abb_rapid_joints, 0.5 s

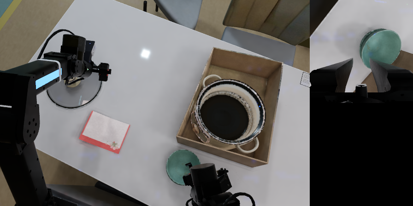R joints 33 89 23 -10 3 82, 190 -120 120, 17 14 -98, 77 60 22, 36. L joints 12 122 74 -16 7 1, 459 327 157, 41 2 -91, -15 99 -5, 72. Camera 147 -7 919, 33 11 -94, 31 -95 0
T_ROB_R: MoveAbsJ [33.0,89.0,23.3,-9.6,2.8,81.9], vmax, fine, tool0;
T_ROB_R: g_MoveTo 36.3;
T_ROB_L: MoveAbsJ [11.8,122.3,73.8,-15.6,7.0,0.6], vmax, fine, tool0;
T_ROB_L: g_MoveTo 71.9;

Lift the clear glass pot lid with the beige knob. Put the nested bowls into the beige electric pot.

T_ROB_R: g_MoveTo 37.3;
T_ROB_L: MoveAbsJ [19.0,130.1,77.3,-15.4,4.4,-1.5], vmax, fine, tool0;
T_ROB_L: g_MoveTo 72.3;
